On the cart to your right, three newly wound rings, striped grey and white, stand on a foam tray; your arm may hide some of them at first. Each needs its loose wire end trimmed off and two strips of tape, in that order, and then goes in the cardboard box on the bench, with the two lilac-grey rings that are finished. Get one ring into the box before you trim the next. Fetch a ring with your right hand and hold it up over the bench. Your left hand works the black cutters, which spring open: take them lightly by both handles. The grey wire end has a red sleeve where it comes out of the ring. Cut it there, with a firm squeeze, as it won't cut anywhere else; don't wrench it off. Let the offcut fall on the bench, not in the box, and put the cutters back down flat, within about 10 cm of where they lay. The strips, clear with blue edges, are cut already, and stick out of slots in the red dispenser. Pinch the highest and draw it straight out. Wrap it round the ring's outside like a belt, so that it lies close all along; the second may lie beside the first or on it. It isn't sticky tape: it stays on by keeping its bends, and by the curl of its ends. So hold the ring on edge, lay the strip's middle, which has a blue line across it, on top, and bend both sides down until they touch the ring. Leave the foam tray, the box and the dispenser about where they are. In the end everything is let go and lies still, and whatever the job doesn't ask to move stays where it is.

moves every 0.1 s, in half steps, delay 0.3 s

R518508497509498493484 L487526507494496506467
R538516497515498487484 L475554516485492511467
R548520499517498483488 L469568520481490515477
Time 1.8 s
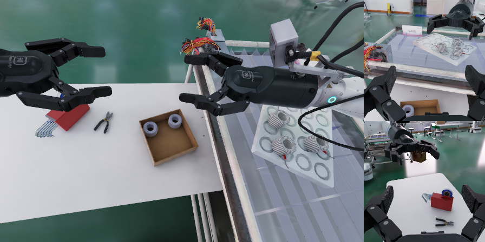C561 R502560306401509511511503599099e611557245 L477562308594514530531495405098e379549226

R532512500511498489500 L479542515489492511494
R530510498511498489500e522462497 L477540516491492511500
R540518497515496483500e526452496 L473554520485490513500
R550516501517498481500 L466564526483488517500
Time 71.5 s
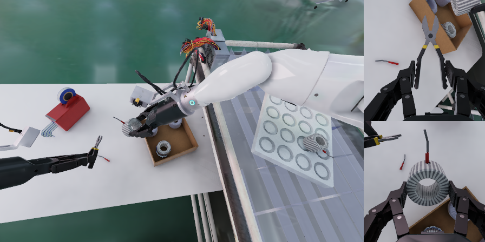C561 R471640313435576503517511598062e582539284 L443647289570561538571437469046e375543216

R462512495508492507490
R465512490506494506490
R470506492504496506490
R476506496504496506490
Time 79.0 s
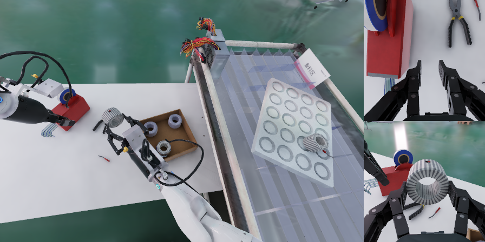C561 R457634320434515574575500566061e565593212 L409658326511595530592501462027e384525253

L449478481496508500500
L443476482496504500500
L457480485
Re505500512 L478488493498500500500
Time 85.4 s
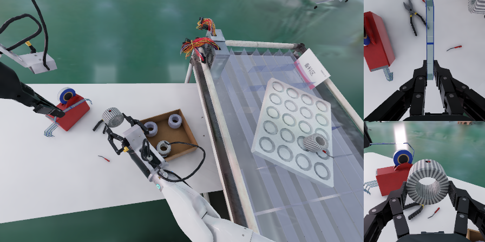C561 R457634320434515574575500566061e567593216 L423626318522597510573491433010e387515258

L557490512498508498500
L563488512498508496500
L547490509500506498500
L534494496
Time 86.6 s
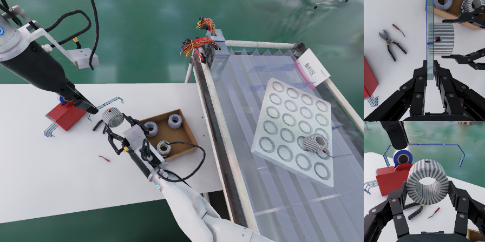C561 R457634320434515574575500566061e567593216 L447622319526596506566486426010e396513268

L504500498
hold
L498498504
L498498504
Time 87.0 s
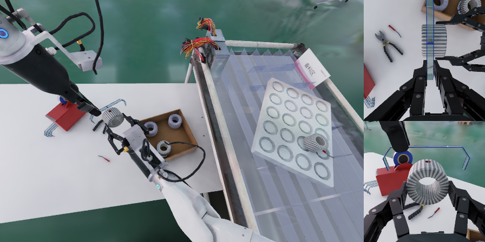C561 R457634320434515574575500566061e567593216 L449622317526596506566486426010e396512268

L498500504
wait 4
L502516500
L502530498502502498500
L502530494
L500520496
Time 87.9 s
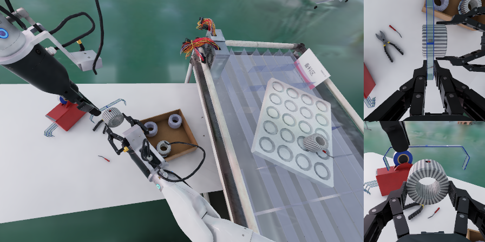C561 R457634320434515574575500566061e567593216 L449623318526596506566487426010e396513268

L502508498
L502504498
L502502498500500500512
L500502498500500500512
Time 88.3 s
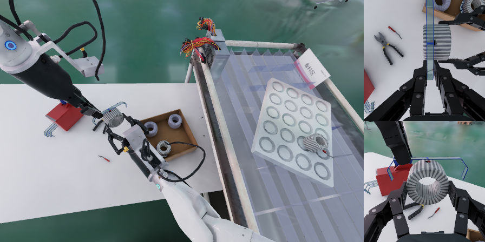C561 R457634320434515574575500566061e567593216 L449627318527596507566487426010e395515267

L500500496498500500509
hold
L502500496
hold
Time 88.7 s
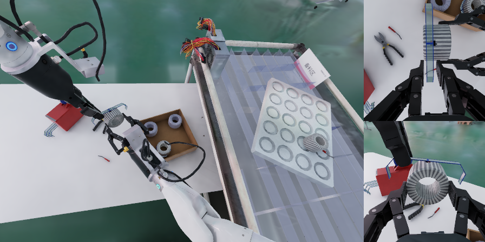C561 R457634320434515574575500566061e567593216 L449627318527596507566487426020e395515267

hold
L504480506500506506500
L505460512501514512500
L513470521503522518500
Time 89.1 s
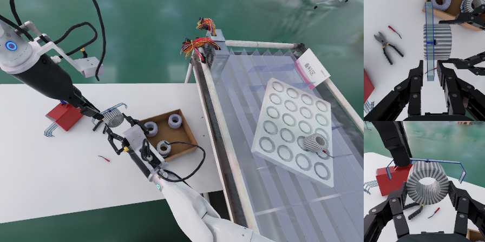C561 R457634320434515574575500566061e567593216 L449627318527596507566487426021e396515268

L513494519501524522500
L513504515499524520500
L509500515499520516500
L505500512499514514500
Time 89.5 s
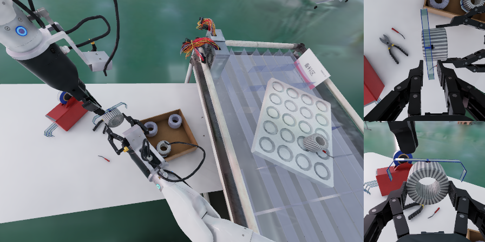C561 R457634320434515574575500566061e567593216 L451623320518598504558493419021e404511273

L507500513499514512500
L507502513499516512500
L507502513499514512500
L505500510499510510500
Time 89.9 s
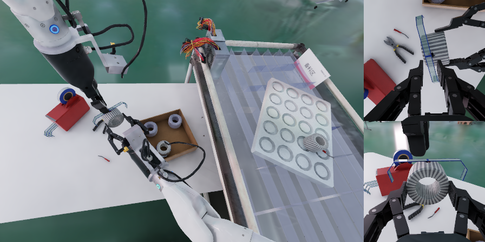C561 R457634320434515574575500566061e567593216 L454623322507600501547498412021e417509280

L502500506500540506540e526488506
L496500502500572502540e508490501
L500498504502578500539
L500496504502578500520
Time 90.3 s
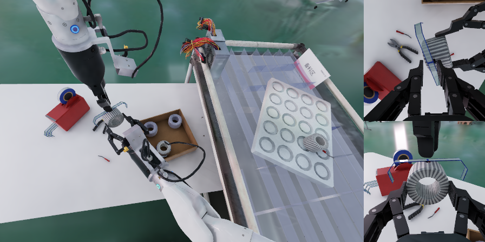C561 R457634320434515574575500566061e567593216 L455624324500600500533500406027e426509283

L502496504502580500509
L500498502500578500500
L498500502500578500500
L498500502500578500500
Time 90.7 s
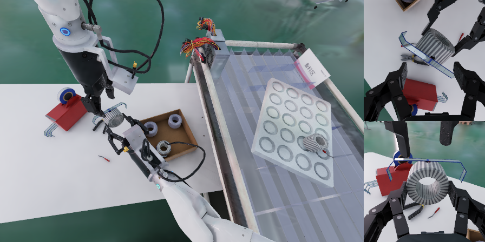C561 R457634320434515574575500566061e567593216 L455624324500600501474501404070e427508283

L498500502500542500500
L498500502500506500500
hold
hold
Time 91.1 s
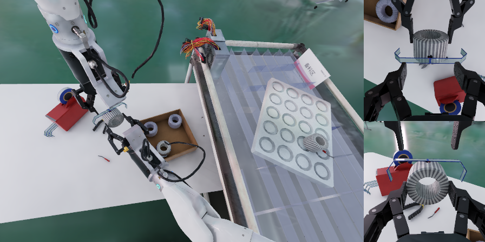C561 R457634320434515574575500566061e567593216 L455624324500600500426501432071e427509283

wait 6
L498516498
L498534496
L502544496
L502544496
R498496502 L502542496
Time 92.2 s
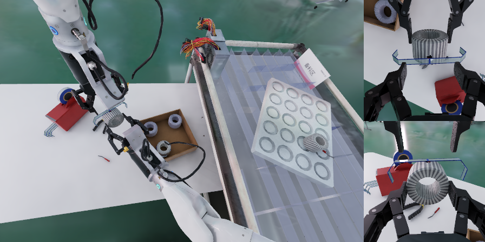C561 R457634320434515574575500566061e567593216 L455626324501600500426501433071e426510284

R498494502 L502544494
R498494502 L502526496500502500491
R500490502 L502510498500502500490
R498490502 L500504498500502500493
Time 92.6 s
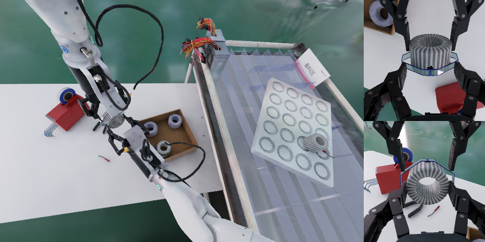C561 R457635319434516574575500567061e567593216 L455634323501600501426501433072e426515284

R498492502
R498494502
R498494502
R498494502 L500502498500500500512
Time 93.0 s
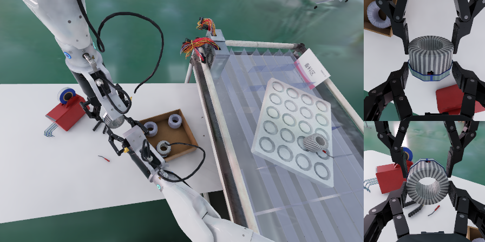C561 R457635319434516574575500567061e567593216 L455636323501600501425501433066e426516284

R498494502 L500502498500500500512
L502502500500500500508
R504522494
R504520494
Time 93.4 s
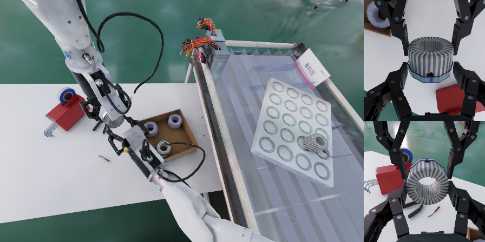C561 R457633320434515574575500566061e567593216 L455637323500600501425501433072e426516284

R504512496
R502508498
R502504498 L494452506
R500502498 L487406509500496500500
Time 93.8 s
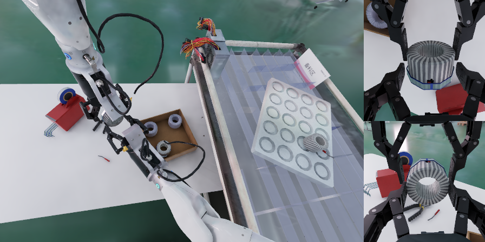C561 R456633320434515574575499566061e566593216 L455637323500600501425501433076e426516284

L469416510502480498500
L456452501502468496500
L448482497500464496500
L452496497500462494500
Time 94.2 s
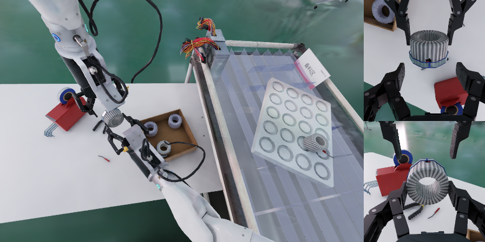C561 R457634320434515574575500566061e567593216 L453626324501600501428501431076e424510283

L454502497500462494500e453488479
L454502497500462494500e457488477
L456500499500462494500
L452502497500464494500
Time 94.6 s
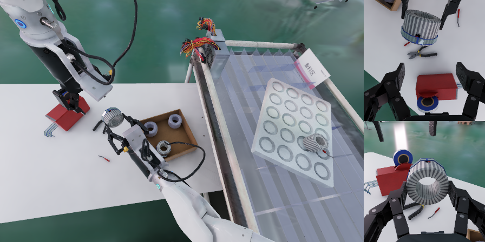C561 R457634320434515574575500566061e567593216 L444622323504600502449504414076e415507279

L452502497500462494500
L452502497498462494500
L454502497498464494500
L452504497498462494500
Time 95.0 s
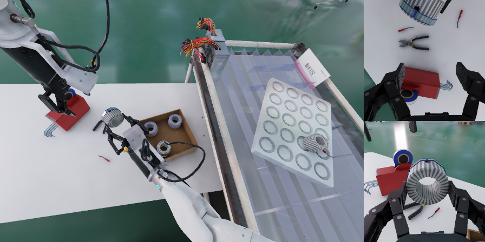C561 R457634320434515574575499566061e567593216 L434623323507600504476506403076e406506275

L452506497498462494500
L452508497498462494500
L452512495498462494500
L450514495498460494500
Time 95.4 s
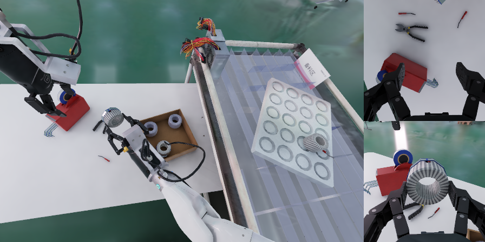C561 R457634320434515574575499566061e567593216 L425623323510599505503505400076e400507270

L450518495500460494460
L450522495500462494460
L448528493500464494460
L448532495500462494479
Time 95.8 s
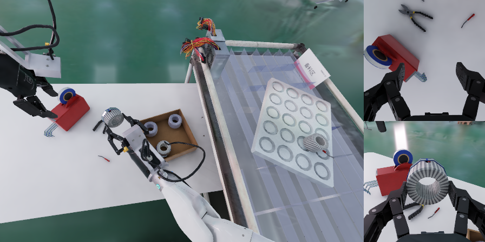C561 R457634320434515574575499566061e567593216 L415626322513599508532503405071e394510265

L446540492500462496491
L446544492502462496500
L447548490504462496500
L449550491504464496500
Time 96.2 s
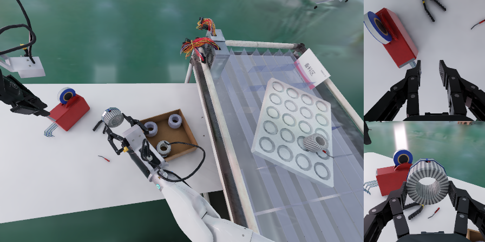C561 R457634320434515574575499566061e567593216 L405632321514598512557502418027e388513259

L466534494502478498500
L470536496502478496500
L466546500504474494500
L462542493502476496500
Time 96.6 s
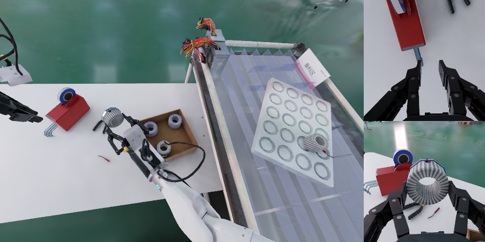C561 R457634320434515574575499566061e567593216 L394641319513598518576502435027e383519253

L484534505500486498500
L499532516502492498500
L505532514
L501526510500496500500
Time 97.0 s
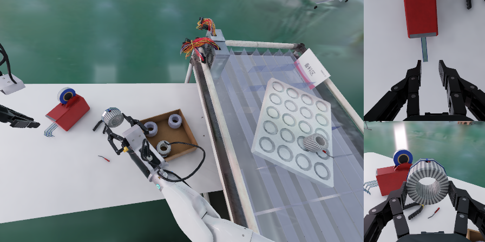C561 R457634320434515574575499566061e567593216 L388650319512597521585501447027e381523250

L501520510
L501516508
L502514506502498498500
L502512506
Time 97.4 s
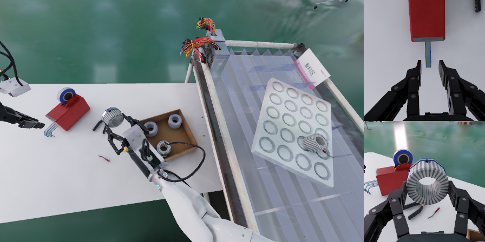C561 R457634320434515574575499566061e567593216 L388656321512597522587500450027e383528252

L500512506500498500500
L499514508
L504508506
hold
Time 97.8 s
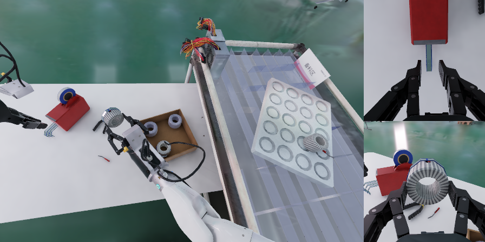C561 R457634320434515574575499566061e567593216 L388659322512597523587500452027e385530253

hold
hold
hold
hold
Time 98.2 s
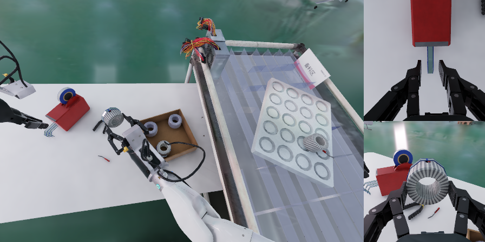C561 R457634320434515574575499566061e567593216 L388660323512597523588500452027e386532255

hold
L502528498500498500500
L502556496
L502548496
L502524502
L502508504502498498480
L500504500500500500480
L498500500500500500488
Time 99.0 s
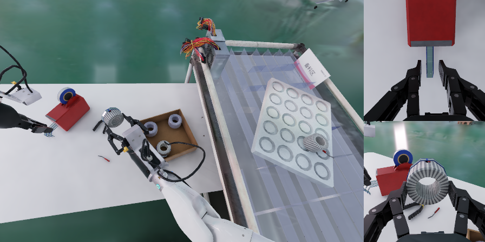C561 R457634320434515574575499566061e567593216 L388668322512597522588500453027e388537256

hold
hold
hold
L487500479
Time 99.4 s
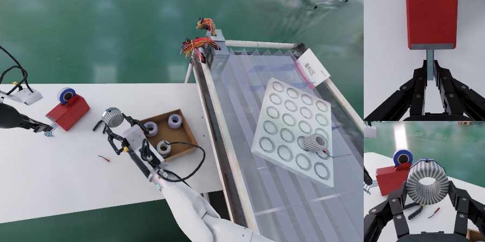C561 R457634320434515574575499566061e567593216 L388669323512597523588500453010e389538256

L477500458
L466502442
L462502435
L467502448
L469502450
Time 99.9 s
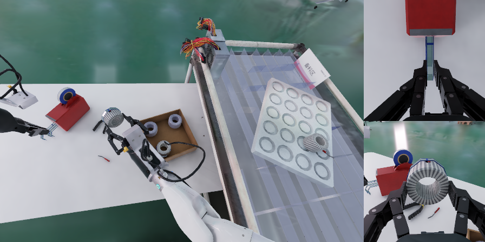C561 R457634320434515574575499566061e567593216 L386669317513596523588500453010e385537251

L470500444
L469502448
L478464466
L487426479
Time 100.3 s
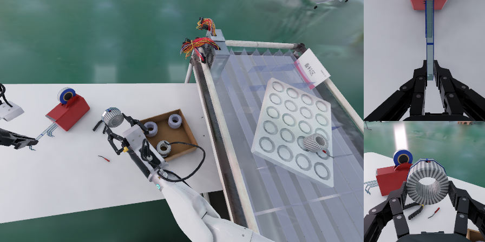C561 R457634320434515574575499566061e567593216 L380669306513597523588500453010e379534242

L489402489
L497396492
L520398507498504500500
L535404512498508500500
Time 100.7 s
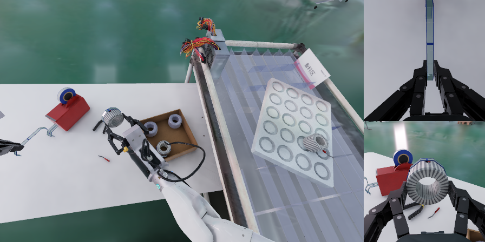C561 R457634320434515574575499566061e567593216 L376659299513596523588500453010e374527233

L551432519498510500500
L553458522496510500500
L559466524496512500500
L535478516498506500500e507502518
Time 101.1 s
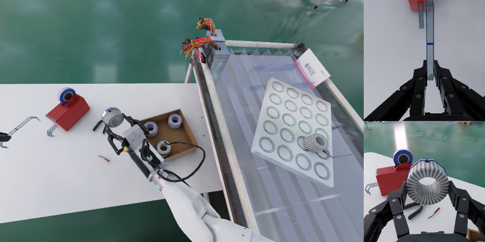C561 R457634320434515574575499566061e567593216 L381639301514597522587499451010e373518230

L537488515498508500500e509506523
L551492517496510500500
L568486529496512498500
L541488521498506498500
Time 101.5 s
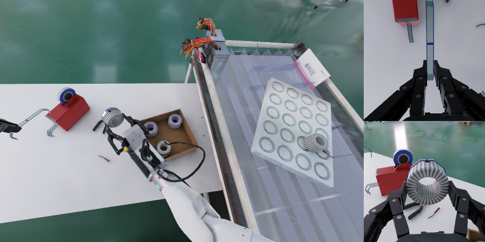C561 R457634320434515574575499566061e567593216 L391633305516597519584497446010e374516236

L541490519498506498500
L553490522498508498500
L568486531498510498500
L539490519498506498500
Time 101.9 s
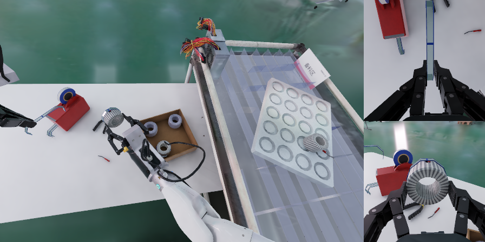C561 R457634320434515574575499566061e567593216 L401631309518597516581495441010e377516243

L541490519498506498500
L553490522498508498500
L570486531498512498500
L541490519498506498500
